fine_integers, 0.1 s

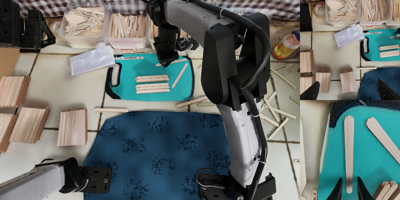R 421 -19 21, -2 -1 -100, -96 -27 2, 22. L 276 271 299, 45 0 -89, -1 -100 0, 92. Camera 53 2 555, 36 4 -93, 6 -100 -2
42136,-1934,2071,24941,-18819,-153,2209,27592,27136,29876,30550,-147,7223,9180

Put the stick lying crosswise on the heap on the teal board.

42095,-2465,6670,25166,-18996,133,4693,27603,27139,29899,30548,-148,7241,9180
